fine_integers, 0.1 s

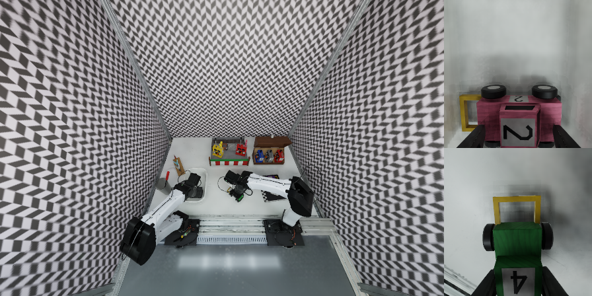R 177 -30 68, 7 7 -100, 73 -68 1, 38. L 189 251 51, 32 0 -95, -2 -100 0, 64. Camera -112 59 896, 63 1 -77, 0 -100 -1
17657,-3040,6817,-28442,-12444,-1447,3788,18890,25061,5051,-30980,301,-5094,6380

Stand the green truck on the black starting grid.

18369,-4605,11545,-29160,-9594,-2582,12,18939,24943,10618,-31070,258,-5313,6352
